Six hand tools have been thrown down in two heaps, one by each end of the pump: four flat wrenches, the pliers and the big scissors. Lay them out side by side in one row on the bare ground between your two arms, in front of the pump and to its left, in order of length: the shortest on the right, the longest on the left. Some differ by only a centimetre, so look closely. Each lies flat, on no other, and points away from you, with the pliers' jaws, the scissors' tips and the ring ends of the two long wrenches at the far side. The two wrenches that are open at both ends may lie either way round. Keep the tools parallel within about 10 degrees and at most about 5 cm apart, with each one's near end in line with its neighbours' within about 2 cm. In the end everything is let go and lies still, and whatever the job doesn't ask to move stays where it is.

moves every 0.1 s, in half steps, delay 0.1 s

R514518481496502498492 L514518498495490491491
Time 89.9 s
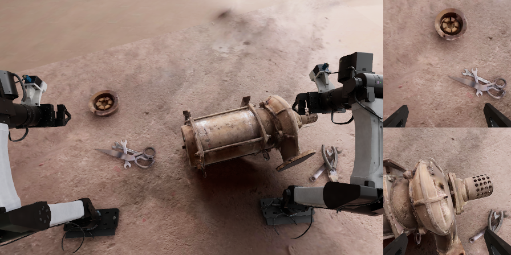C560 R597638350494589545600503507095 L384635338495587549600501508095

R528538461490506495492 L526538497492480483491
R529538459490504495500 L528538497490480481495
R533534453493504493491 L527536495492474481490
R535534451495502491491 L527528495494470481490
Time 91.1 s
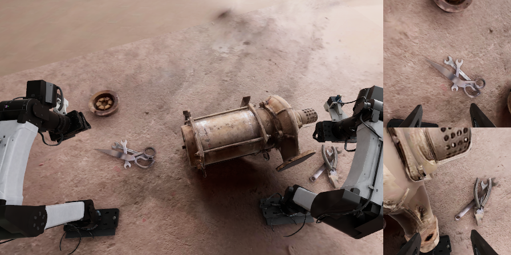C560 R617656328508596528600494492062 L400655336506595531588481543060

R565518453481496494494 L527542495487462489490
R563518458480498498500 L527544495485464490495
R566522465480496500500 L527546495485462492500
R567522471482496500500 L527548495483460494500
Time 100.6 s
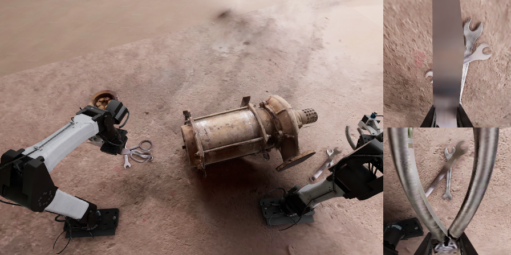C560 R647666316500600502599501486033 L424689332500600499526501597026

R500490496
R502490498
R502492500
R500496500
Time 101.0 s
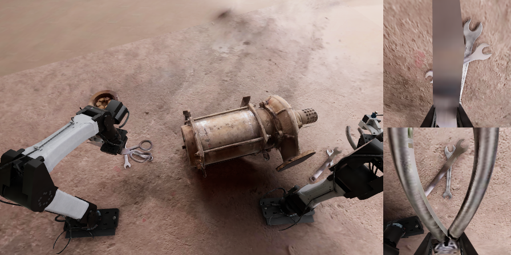C560 R647665316500600501599501486033 L424689332500600499526501597026

hold
hold
hold
hold
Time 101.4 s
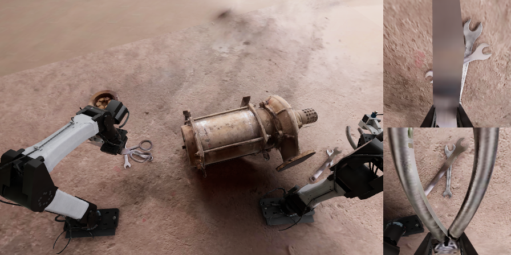C560 R647665316499600500599501486033 L424689332500600499526501597026

hold
R502500500500454500490
R502500500500406500490
R502500500500366500490
R500500500500346500490
R488468503503368494490
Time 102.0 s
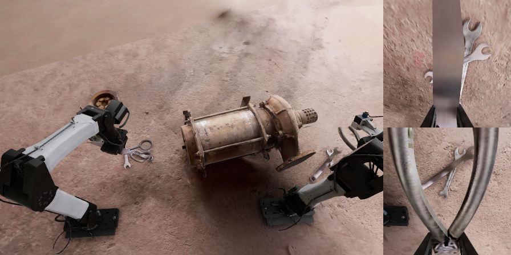C560 R647665316499600499597501525033 L424689332500600499526501597026

R477436506505398488490
R451426509510424485490
R425432508510440483490
R413448501509452487490
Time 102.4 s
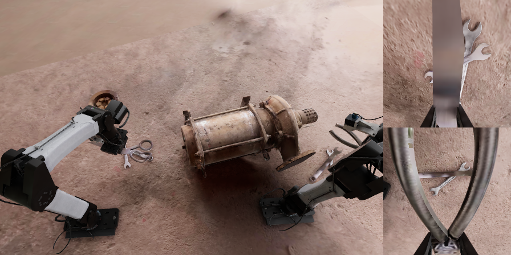C560 R644656319507600505571492570033 L424689332500600499526501597026

R407468500507458493490
R409488500504462496490
R411500507502464498490
R409502506504464498490
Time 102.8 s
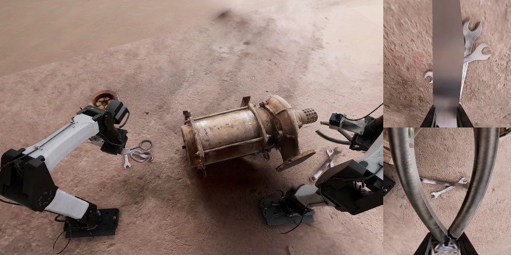C560 R630650321511599510553485584033 L424689332500600499526501597026

R409502506506466499490
R411506505506468499490
R411506505508470501490
R413508503508472503490
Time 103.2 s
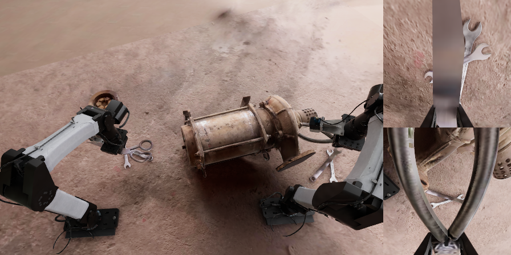C560 R615650323509598516533482593033 L424689332500600499526501597026

R415508501508474503490
R414508499508474505490
R414508497507474507490
R416508495505476507490
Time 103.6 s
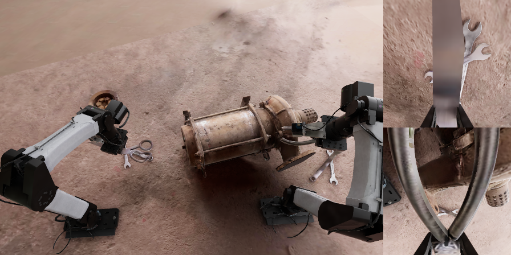C560 R600650323505598521514479597033 L424689332500600499526501597026

R417508489503476508490
R415508487503476508490
R419508483503478510490
R420508477501476510490
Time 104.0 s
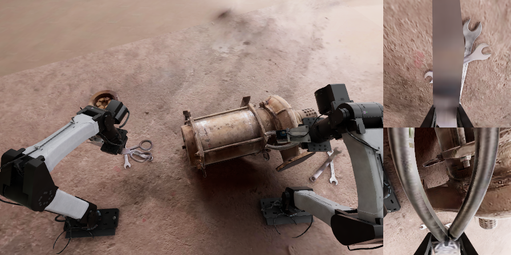C560 R585650322497597522495477597033 L424689332500600499526501597026

R420508473499476510490
R422508474499476510490
R423508470497478510490
R423508468495478508490
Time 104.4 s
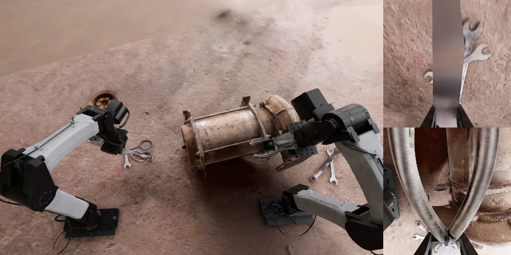C560 R572650317490597521478478595033 L424689332500600499526501597026

R423508468493478507490
R423508468491478505490
R421506467494478503490
R421500467495478506490
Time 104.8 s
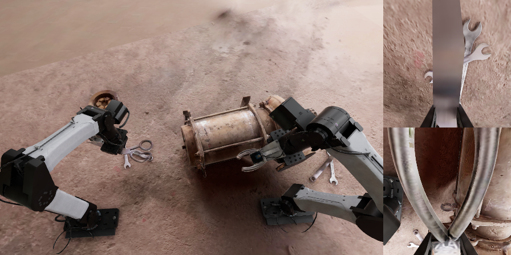C560 R560651311487598513461483590033 L424689332500600499526501597026

R419496465497476506490
R419494467497476506490
R417496465497476506490
R415498465498476504490
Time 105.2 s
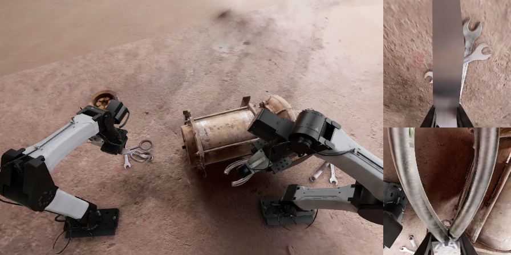C560 R550651304487599508447486584033 L424689332500600499526501597026

R414498461498474504490
R414496461500472504490
R416496459500472504490
R418496457500472504490
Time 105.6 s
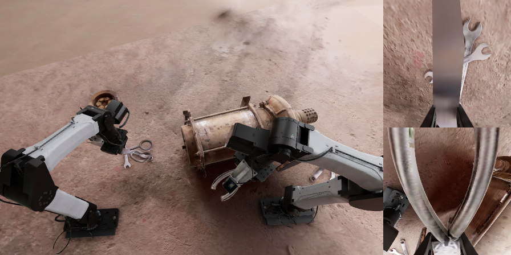C560 R536651296489599504431490572033 L424689332500600499526501597026

R418496457500472504490
R418502455500470502490
R418506455500468502490
R422508456500468500490
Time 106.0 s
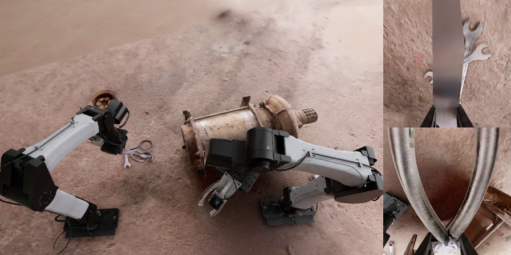C560 R523652288490600502420491559033 L424689332500600499526501597026

R424518456500466500490
R426526456500464500490
R430532458500464500490
R436544461500462500490
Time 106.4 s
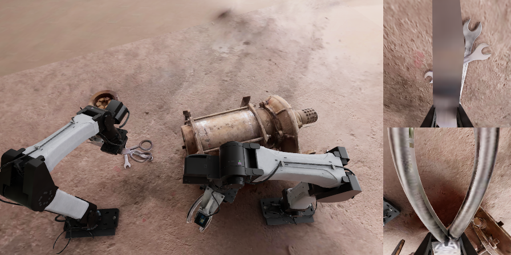C560 R512656281494600500411494545033 L424689332500600499526501597026

R437554465500462502490
R443560468500462502490
R453572473500460500490
R462586478500458498490
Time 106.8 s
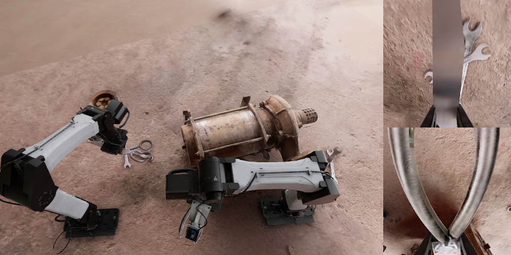C560 R503664276494600500405494529033 L424689332500600499526501597026

R472592483500460498490
R477594488500458498490
R479594490500458500490
R483594492500458500490
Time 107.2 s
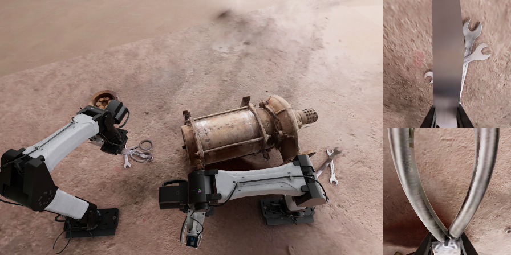C560 R501678274498600500401498512033 L424689332500600499526501597026

R487596493500456500490
R490598495500456498490
R492596497498456498490
R492568497498468500490
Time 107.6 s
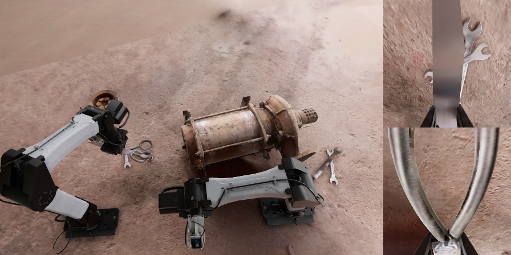C560 R500692274501600501400501493033 L424689332500600499526501597026

R494560497498474502490
R496552498498478502490
R502556498498480500490
R506556499498482496490
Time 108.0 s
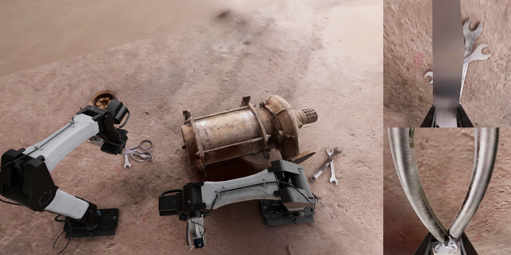C560 R499699274499600501401500483033 L424689332500600499526501597026

R508548499498486496490
R508540499498490498490
R510534499498492498490
R510532499498494496490
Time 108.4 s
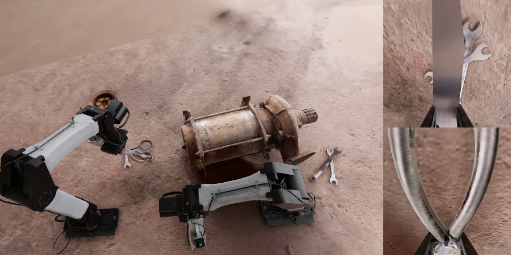C560 R498704274499600501402499479033 L424689332500600499526501597026

R512532499498494496490
R514534499498496496490
R516534500498496496490
R516530500499496494490
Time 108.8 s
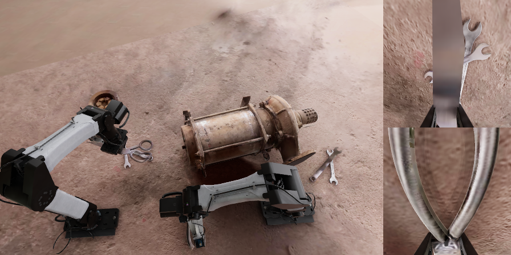C560 R498707274499600501402499479033 L424689332500600499526501597026

R514524499499496494490
R514518499498496496490
R514514499498496496490
R516514500498496496490
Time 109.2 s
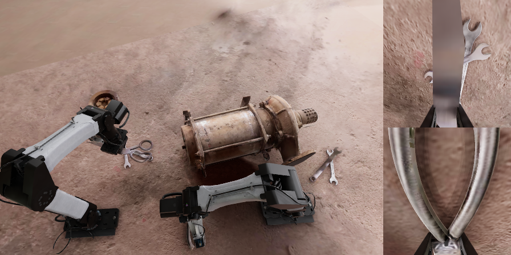C560 R497709274499600501402499479033 L424689332500600499526501597026

R518514500499496494490
R516512500499496494490
R510506499
R506504499
